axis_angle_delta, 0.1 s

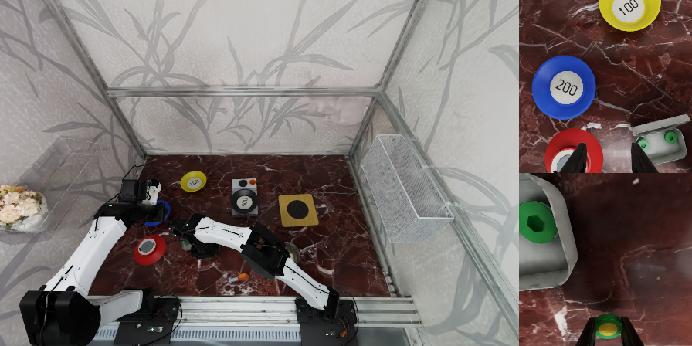R 185 119 27, -1 -2 -100, 10 -99 2, 23. L 297 301 164, 48 -1 -87, -1 -100 0, 37. Camera -107 -85 905, 63 1 -78, 1 -100 -1

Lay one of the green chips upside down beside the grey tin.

right position: 0.0 0.0 -1.1; rotation: 0.75 0.20 -0.63 0.2; gripper: 1.8
left gripper: 3.8
